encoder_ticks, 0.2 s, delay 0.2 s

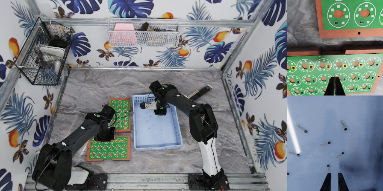R joints 31 127 103 -61 -1 -56, 383 -67 45, 6 6 -100, 100 -6 6, 12. L joints -22 79 49 -55 3 -23, 208 211 66, 2 -7 -100, 2 -100 7, 2. Camera -110 43 981, 55 -2 -84, 0 -100 2
2404,3493,3220,1359,2042,1416,12,1798,2951,2600,1420,2087,1788,2

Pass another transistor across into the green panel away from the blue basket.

2402,3506,3196,1345,2050,1408,12,1798,2963,2591,1426,2058,1782,0
